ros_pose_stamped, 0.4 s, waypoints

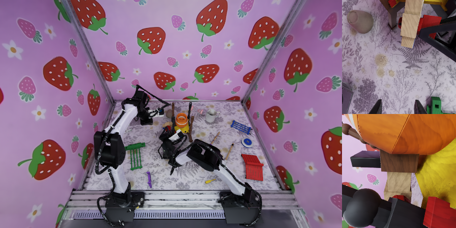R 398 86 98, 100 2 2, 3 -46 -89, 18. L 411 187 173, 27 -28 -92, -96 -18 -22, 38. Camera -124 55 882, 64 0 -77, 0 -100 -1
right_pose: {position: {x: 0.3980, y: 0.0860, z: 0.0983}, orientation: {x: -0.601, y: 0.356, z: -0.607, w: 0.380}}
right_gripper: {position: 0.0184}
left_pose: {position: {x: 0.4110, y: 0.1870, z: 0.1725}, orientation: {x: 0.744, y: -0.639, z: 0.196, w: 0.019}}
left_gripper: {position: 0.0375}

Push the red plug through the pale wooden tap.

right_pose: {position: {x: 0.3924, y: 0.0872, z: 0.0964}, orientation: {x: -0.606, y: 0.346, z: -0.618, w: 0.362}}
right_gripper: {position: 0.0116}
left_pose: {position: {x: 0.4111, y: 0.1867, z: 0.1726}, orientation: {x: 0.743, y: -0.639, z: 0.197, w: 0.019}}
left_gripper: {position: 0.0381}
